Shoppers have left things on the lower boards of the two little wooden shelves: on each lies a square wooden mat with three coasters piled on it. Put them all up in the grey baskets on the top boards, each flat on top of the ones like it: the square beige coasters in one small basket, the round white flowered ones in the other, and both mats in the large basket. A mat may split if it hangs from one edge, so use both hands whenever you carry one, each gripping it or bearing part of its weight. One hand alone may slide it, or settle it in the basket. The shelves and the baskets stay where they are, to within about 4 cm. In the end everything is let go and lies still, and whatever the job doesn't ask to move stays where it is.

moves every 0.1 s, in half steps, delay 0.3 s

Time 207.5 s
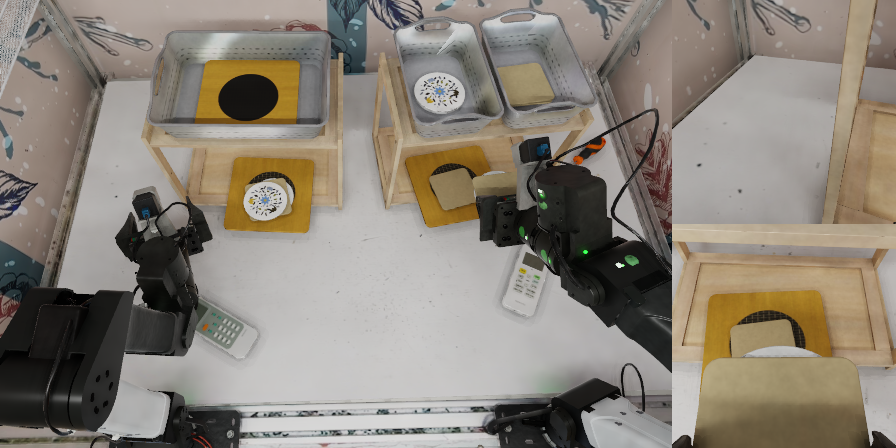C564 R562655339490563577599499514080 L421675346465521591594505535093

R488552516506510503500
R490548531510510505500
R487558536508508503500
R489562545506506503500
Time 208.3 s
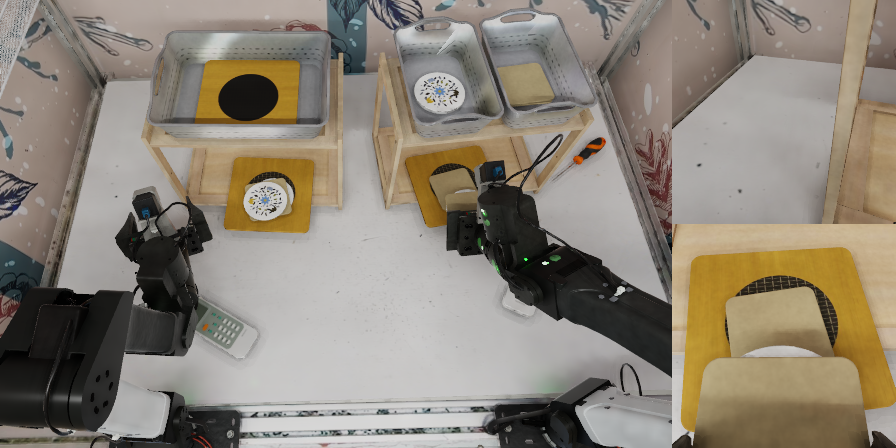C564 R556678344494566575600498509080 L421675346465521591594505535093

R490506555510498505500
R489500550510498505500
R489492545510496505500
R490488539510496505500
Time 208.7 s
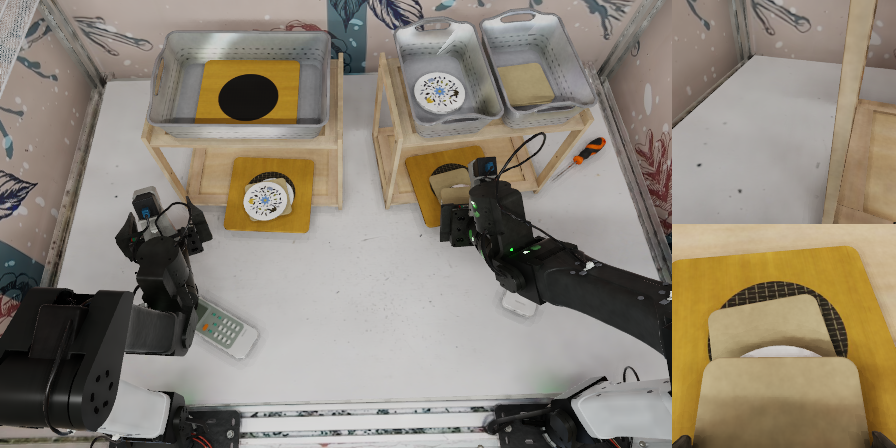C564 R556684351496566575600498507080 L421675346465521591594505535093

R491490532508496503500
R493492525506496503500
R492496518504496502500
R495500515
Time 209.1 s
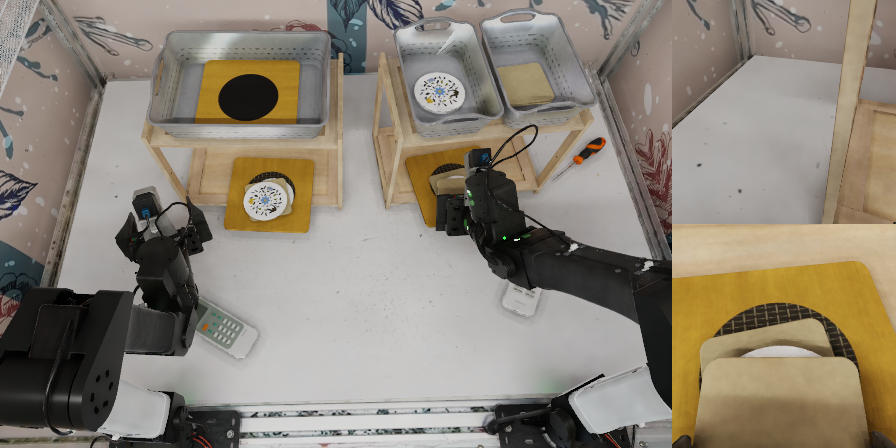C564 R556686356495564576600499507080 L421675346465521591594505535093

R495504512
R495504510
R497498508506498503500
R497496506
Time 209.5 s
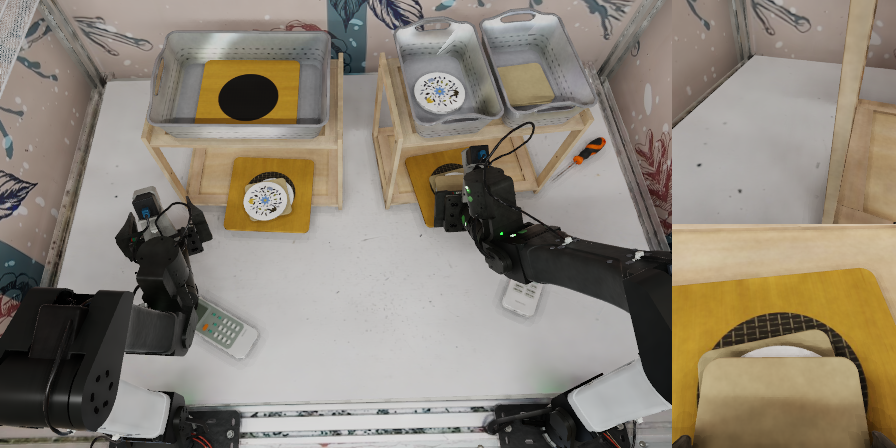C564 R555687358495564576600499507080 L421675346465521591594505535093

R497496503
hold
hold
hold
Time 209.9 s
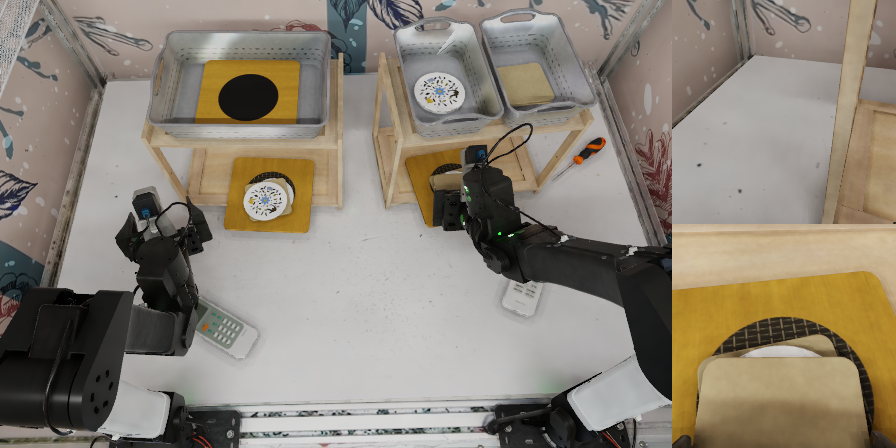C564 R555688360494563577600500507080 L421675346465521591594505535093

R500500500500498500514
R500500500500498500511
R501502499500498500506
hold
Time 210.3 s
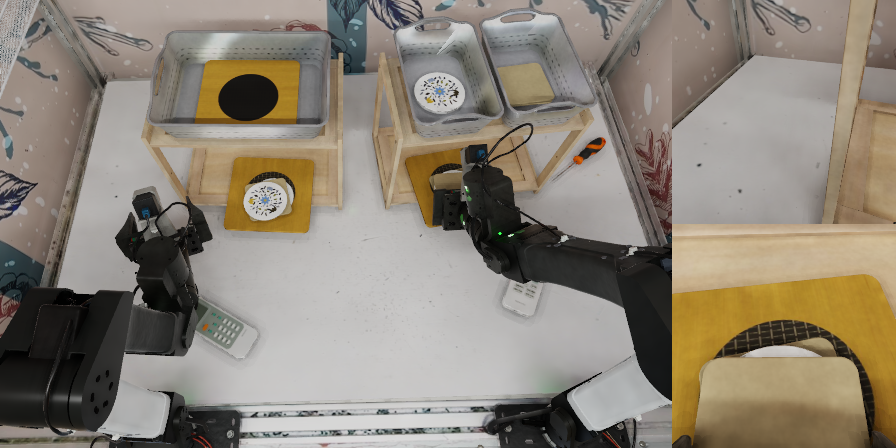C564 R555687360494563578600500507080 L421675346465521591594505535093

R500502497
R502504496
R502504490
R502504487
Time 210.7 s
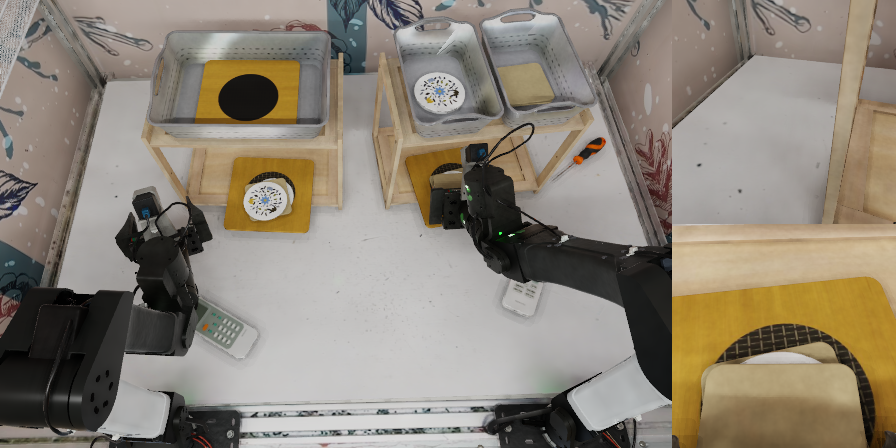C564 R554687360494562578600501508091 L421675346465521591594505535093

R502504487
R502504487
R502504487
R502504487
R502502490
R502496496
R501492499
R501492499
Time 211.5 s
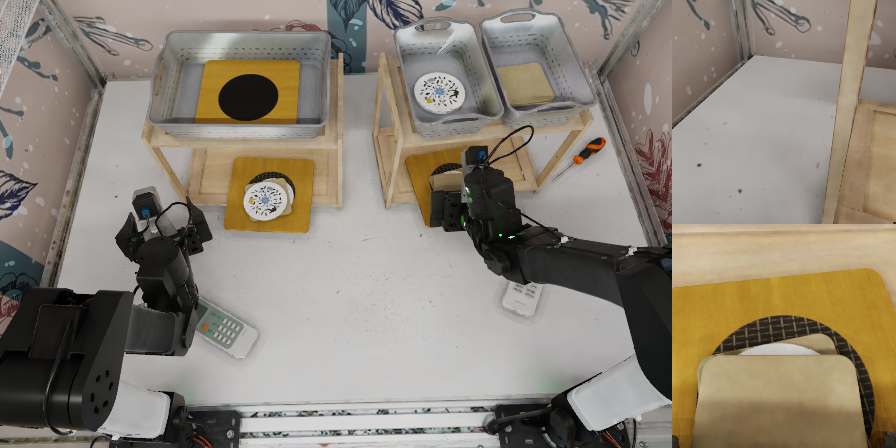C564 R555688359494563578600500508091 L421675346465521591594505535093

R500492497
R499492499
R500490500
R500490500
R500490500
R500490500
R500490500
R500490500
R499490499
R500490500
R500490500
R500490500
R499490499
R499490499
R500492500
R501496499
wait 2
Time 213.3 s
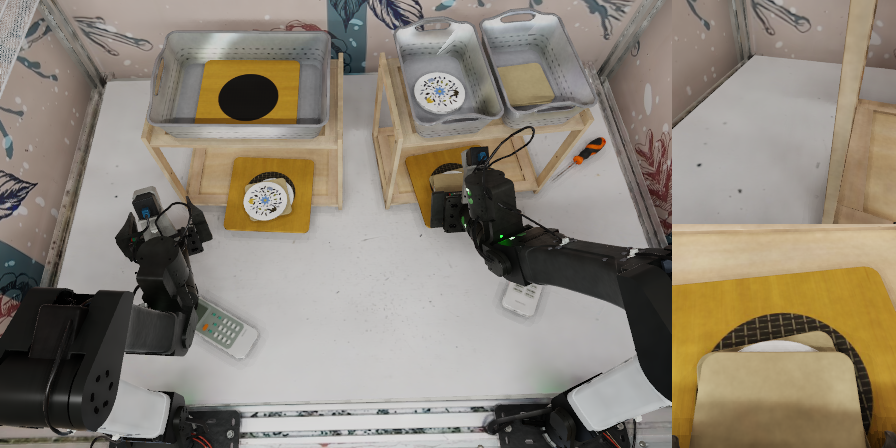C564 R555688359494563578600500508091 L421675346465521591594505535093

R499496499500500500495
R499496499500500500495
R500498497500500500494
R501498499500500500494
R501498499500500500494
R501498499500500500494
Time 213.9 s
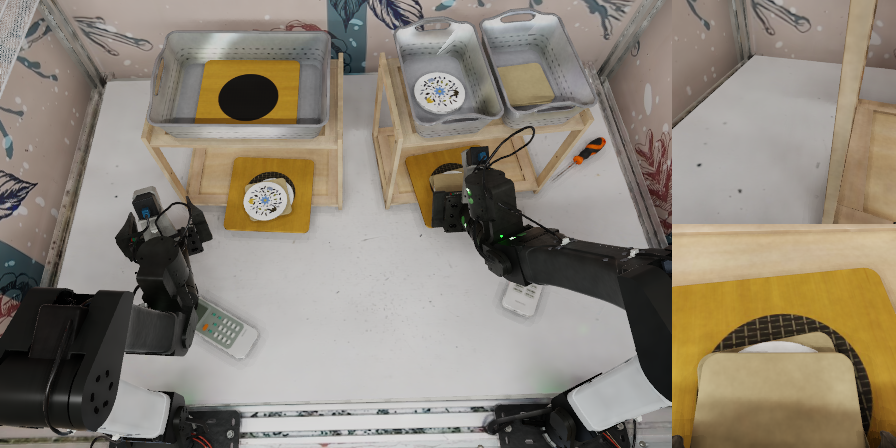C564 R555688359494563578600500508086 L421675346465521591594505535093

R501496499500500500494
R501498499500500500494
R500498500500500500495
R499498499499500499495
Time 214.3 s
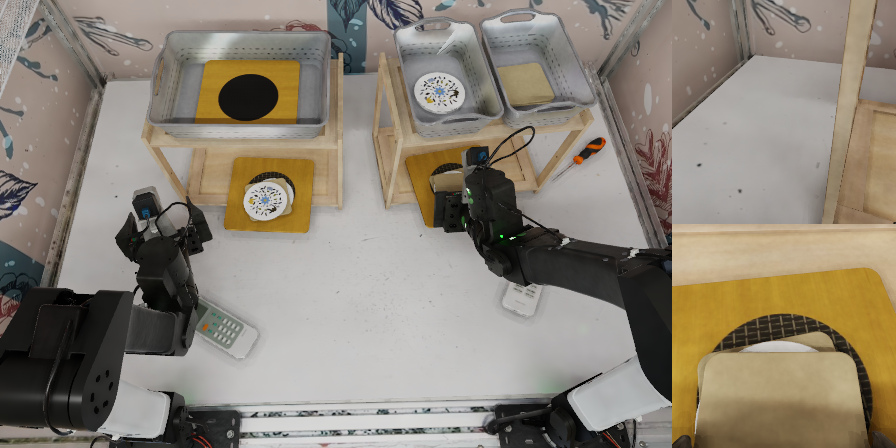C564 R555688359494563578600500508080 L421675346465521591594505535093

R500486497499500499507
R501474499
R502466482
R503466468
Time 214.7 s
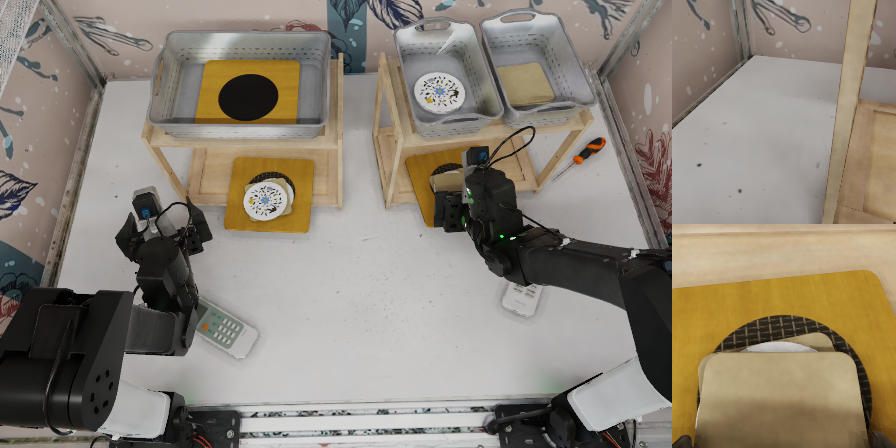C564 R555687359494563578600500508080 L421675346465521591594505535093

R503466444
R508474423
R510488437494504497500
R517472439494506497500
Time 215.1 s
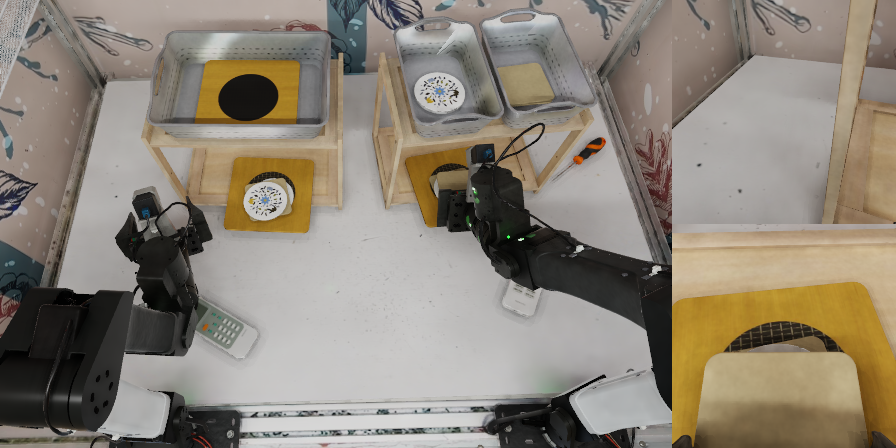C564 R555682356492561579600501509080 L421675346465521591594505535093

R523458433494508497500
R534430437496504496500
R545412451497504494500
R555406474496502493500
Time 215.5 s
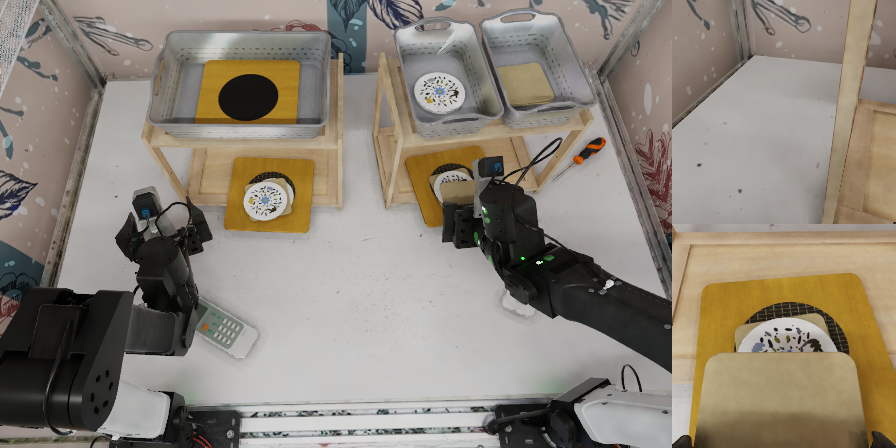C564 R555675346490560579599502511080 L421675346465521591594505535093

R556394490496498493500
R553386496496494496500
R546386494496490496500
R540390496495486494500
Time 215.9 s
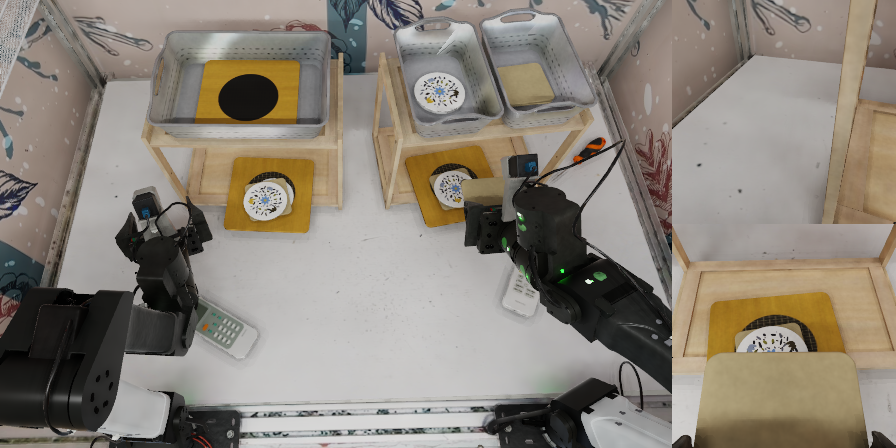C564 R561659340491557582599502510080 L421675346465521591594505535093

R537392499495486494500
R533396516494486497500
R529402535492486497500
R524420562489486497500
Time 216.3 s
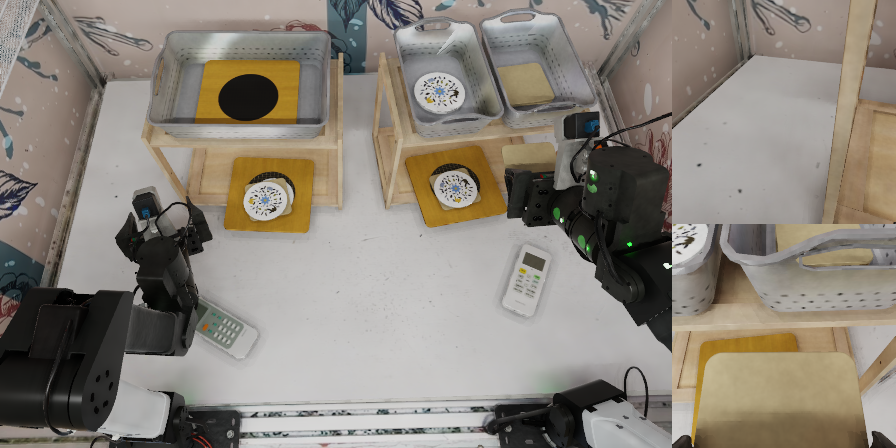C564 R570637341491553584599502510080 L421675346465521591594505535093

R519430577487488498500
R504462553489488499500
R497488524492490500500
R492508497493492501500
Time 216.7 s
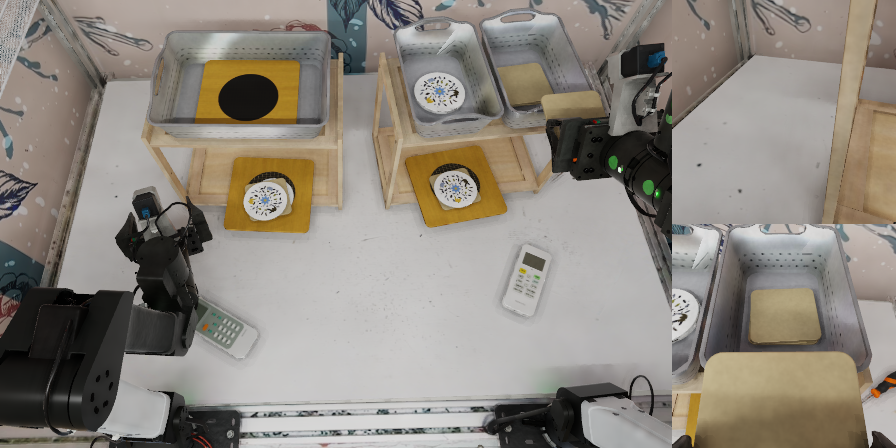C564 R578618349490552585599500512080 L421675346465521591594505535093

R494506497494496500500
hold
hold
hold
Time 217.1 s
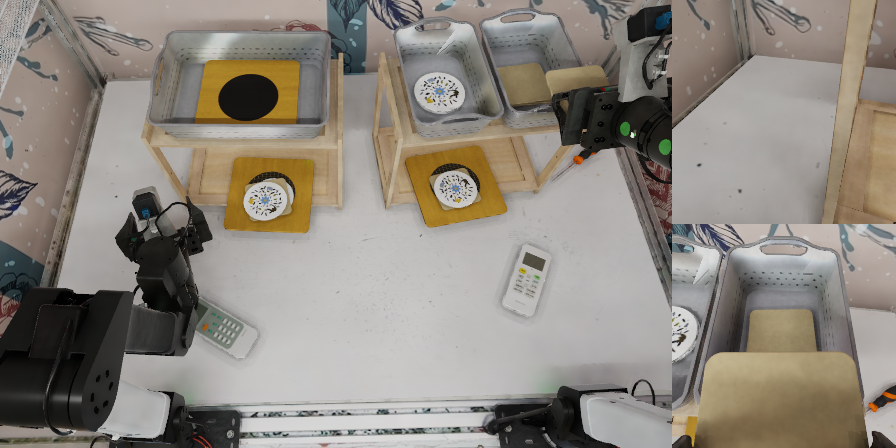C564 R578614354487554583599500515080 L421675346465521591594505535093

hold
R498498504
R498496504
R497496506
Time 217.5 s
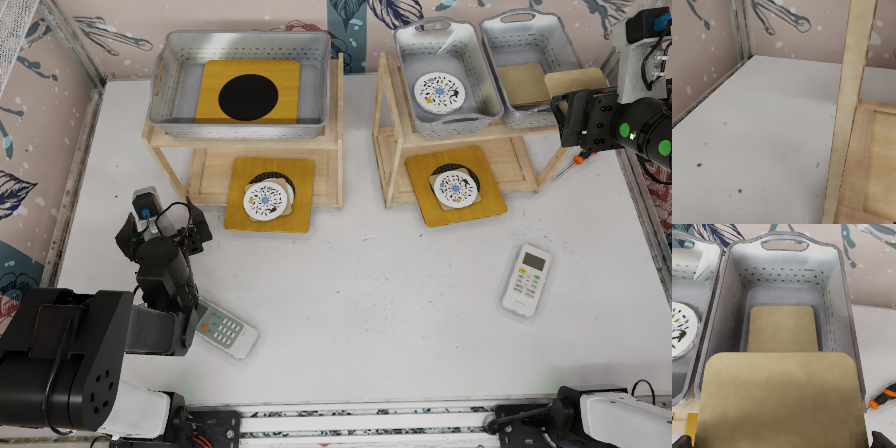C564 R578615353487555582599500516080 L421675346465521591594505535093

R497500506
R500500506
R500500506
R500500506
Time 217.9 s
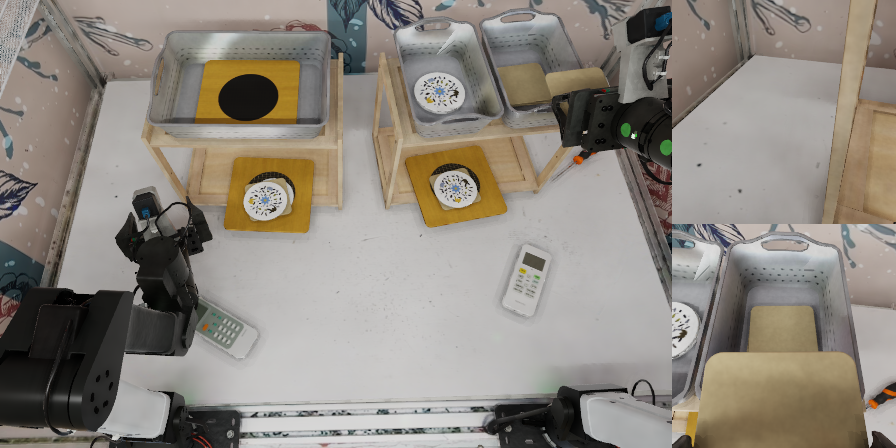C564 R578615353487555582599500516080 L421675346465521591594505535093

R497500506
R497500506
R498500507
R500500506
R500500506
R498500507
R498500507
R498500507
R498500507
R497500506
R498500504
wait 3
R496500531497500500500
R491502562493500501500
R490506576492502500500
R492518577489504499500
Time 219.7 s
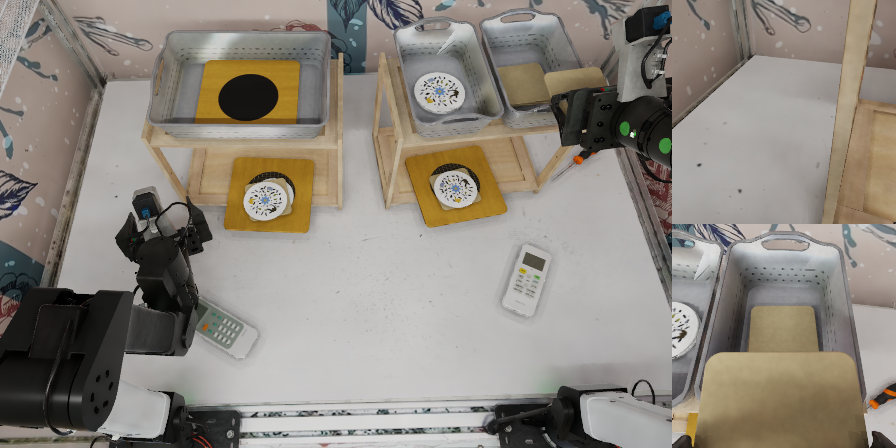C564 R578615354487556582599500516080 L421675346465521591594505535093

R491520573487504498500
R491514568489504499500
R494530565482506498500
R496552558476506497500
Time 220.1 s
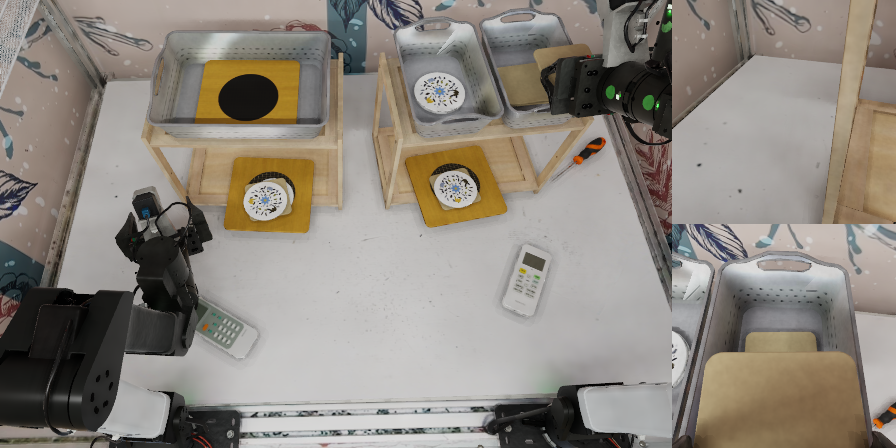C564 R577615367486559580599500516080 L421675346465521591594505535093

R497554541476506497500
R497570530472506496500
R500572521471506494500
R499558517476506495500
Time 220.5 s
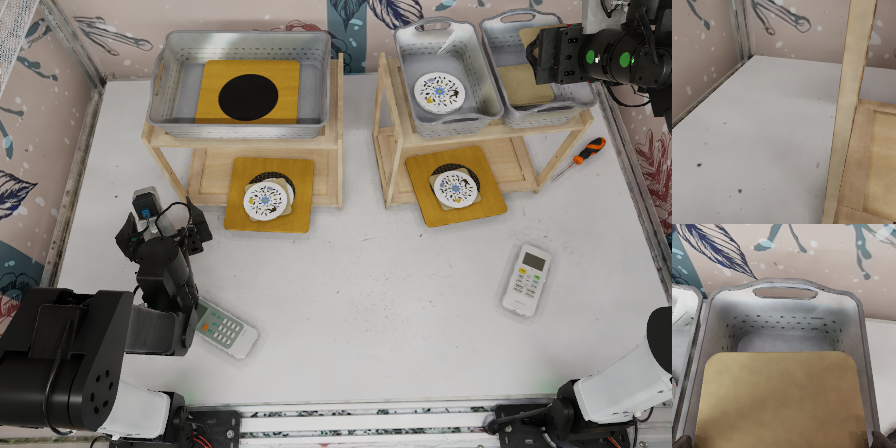C564 R575619379487564576599501517080 L421675346465521591594505535093

R502560509476506495500
R503556500478506496500
R501548499480504496500
R501542499483504496500
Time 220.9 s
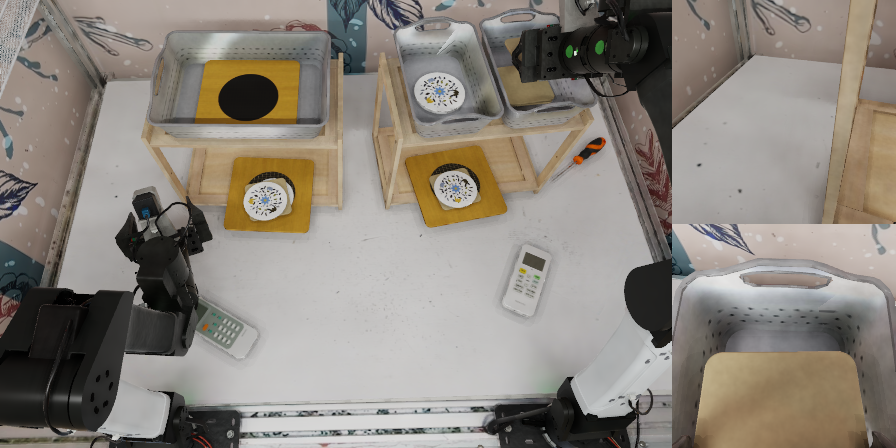C564 R574628385488573568599501516080 L421675346465521591594505535093

R502540496486504496500
R502536493486504496500
R502534493489504497500
R502538493486504496500
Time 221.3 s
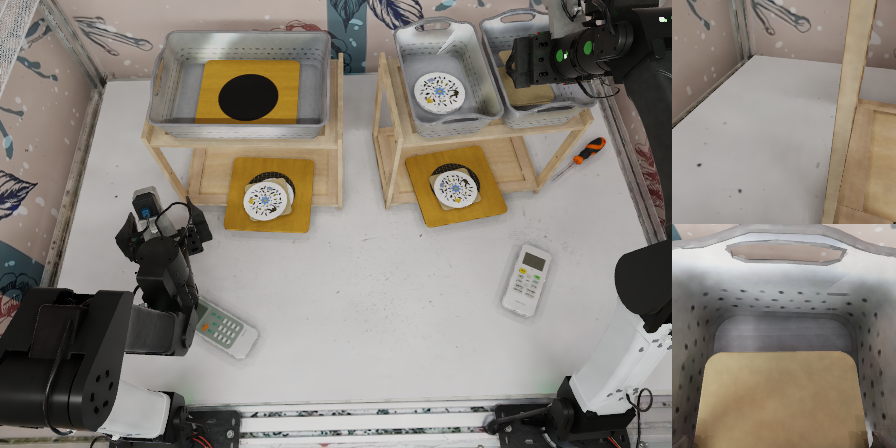C564 R574633386489578562599501516080 L421675346465521591594505535093

R502540493486504496500
R502542493486504496500
R503536494489504497500
R505530493489504497500
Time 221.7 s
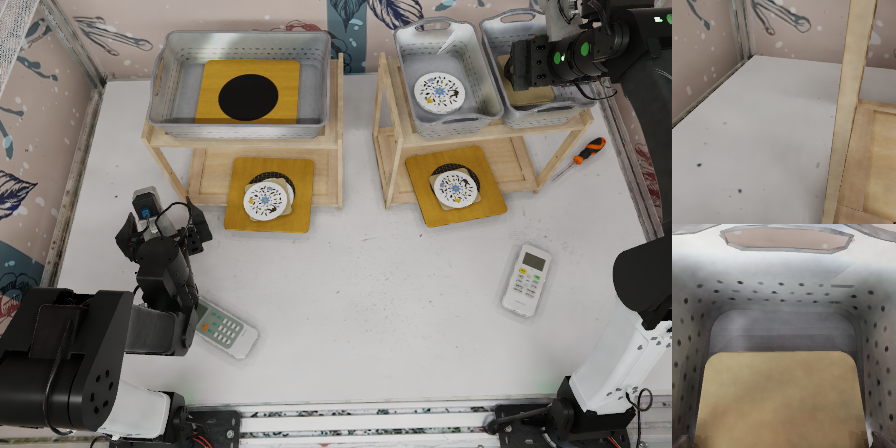C564 R574635385489579560599502516080 L421675346465521591594505535093

R505528493489504497500
R505528493489504497500
R505526493492504497500
R505526493492504497500
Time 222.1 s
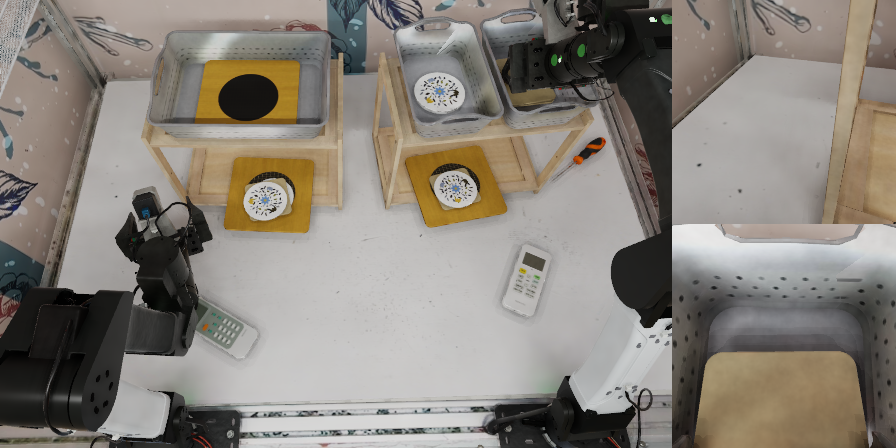C564 R574637386489580559599502516080 L421675346465521591594505535093

R505526493492504497500
R505526493492504497500
R505526493492504497500
R505526493492504497500
R505524493492504497500
R505526493492504497500
R505510493492504497514
R503496492492504497509
R503464492503504500507
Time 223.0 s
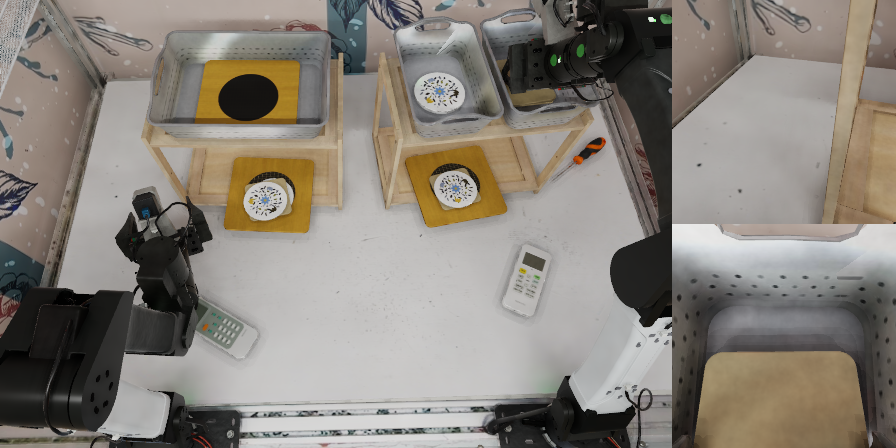C564 R574637386490580559599501516080 L421675346465521591594505535093

R499450487510502502500
R498414486525500504500
R498382483535500506500
R498376456541500506500
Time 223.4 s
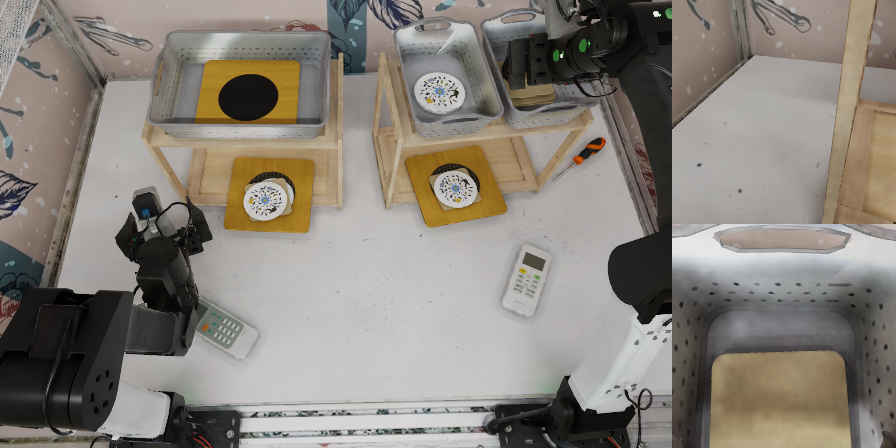C564 R575635386491580559599500514089 L421675346465521591594505535093

R498386432542500508500
R497410425536500508500
R495420429535500506500
R496432433535500506500
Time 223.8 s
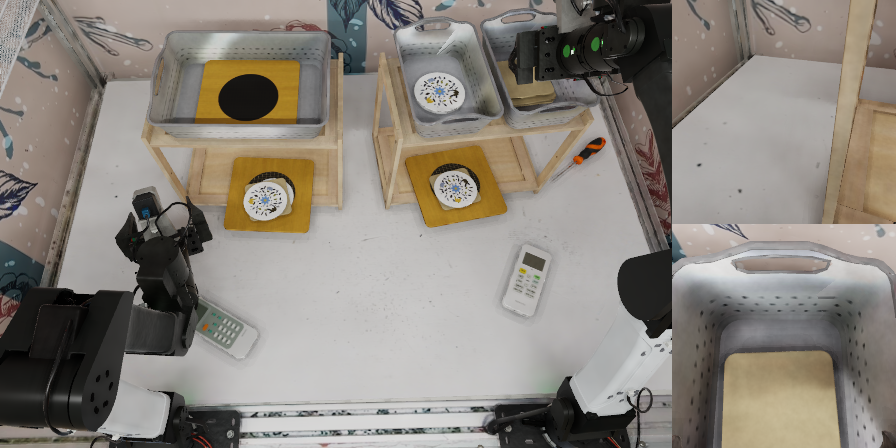C564 R575627382491575566599500514089 L421675346465521591594505535093

R498446426531500504500
R498448421531500504500
R497444419534500505500
R497448419532500506500
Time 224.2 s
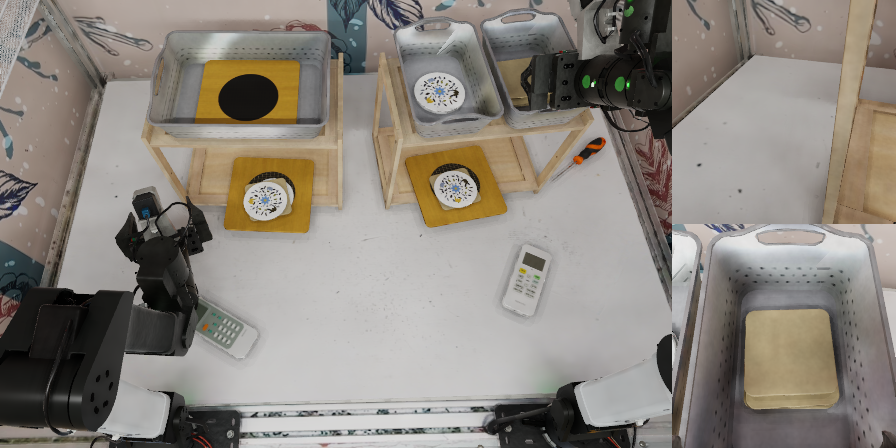C564 R575622368489568572599501514089 L421675346465521591594505535093

R492472429528500504505
R489496437525500504505
R484514444520498504500
R482528462514500504500
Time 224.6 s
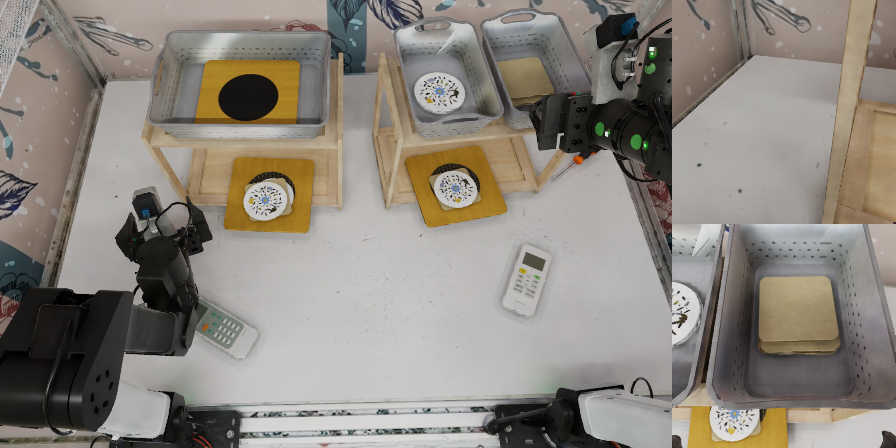C564 R574621353488561578599500515089 L421675346465521591594505535093

R480532481514500504500
R478540493513500502500
R479546498510500502500
R477542499511500503500
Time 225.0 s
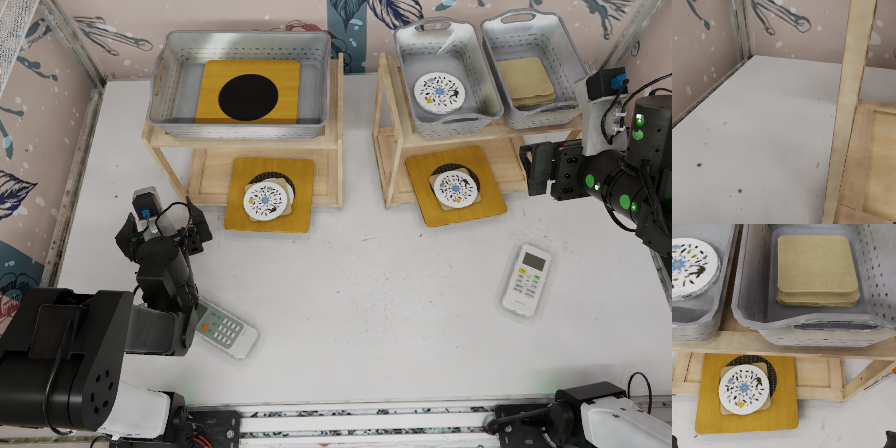C564 R571629343486560579599500517092 L421675346465521591594505535093

R479538500512500505500
R479540500512500505500
R477540502512500505500
R476540503512500505500
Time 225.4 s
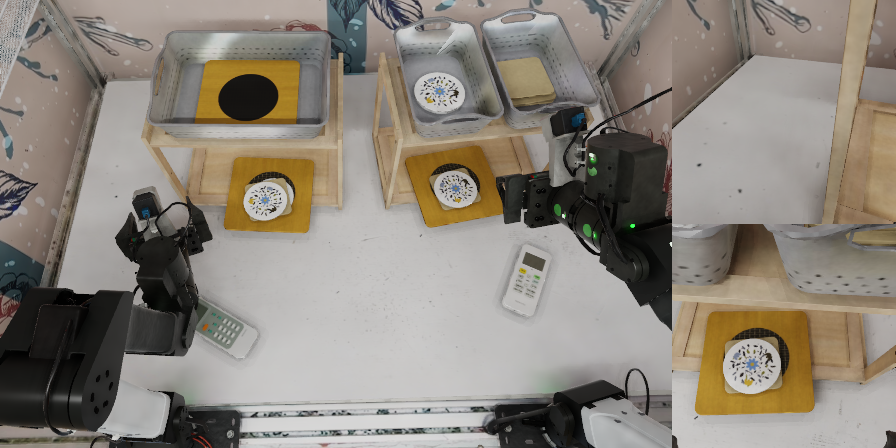C564 R567644340486564576598499519092 L421675346465521591594505535093

R475542509514500506500
R476542519514500506500
R476542524514502506500
R475546538512502505500
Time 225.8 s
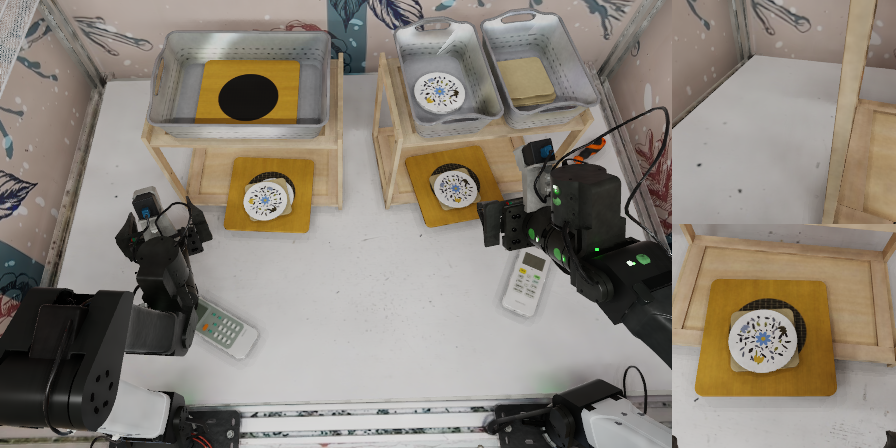C564 R564658337485566573598499521092 L421675346465521591594505535093

R478542547512502505500
R482530551514502506500
R485508543517502507500
R487496542518502508500
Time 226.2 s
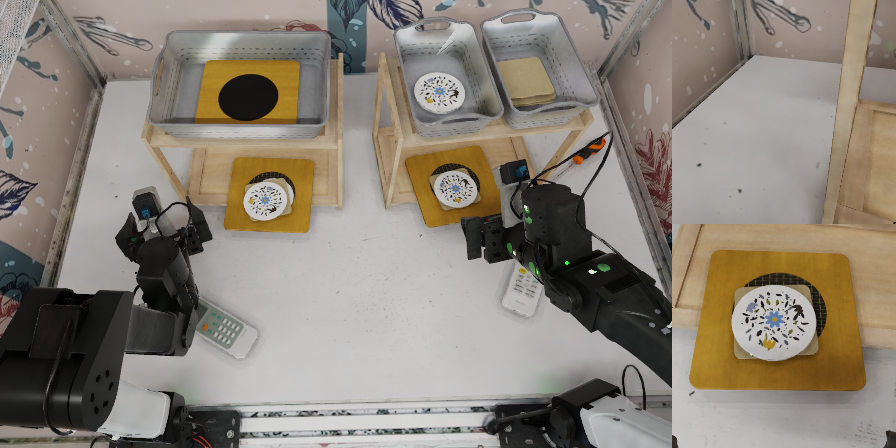C564 R561671338485568572598499522092 L421675346465521591594505535093

R489494542517502507500
R491500538514502506500
R494502532511500506500
R494496529511500506500
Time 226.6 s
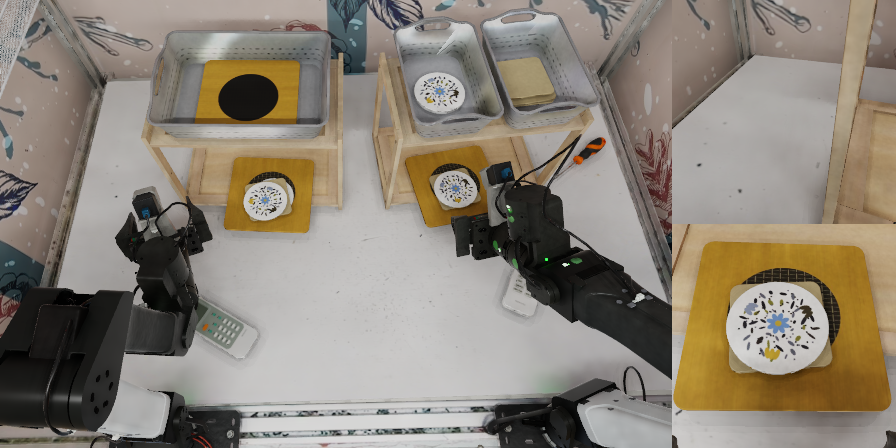C564 R559677343484567573598499522092 L421675346465521591594505535093

R493494528511500506500
R493494525510500505500
R495494524510500505500
R495496524510500505500
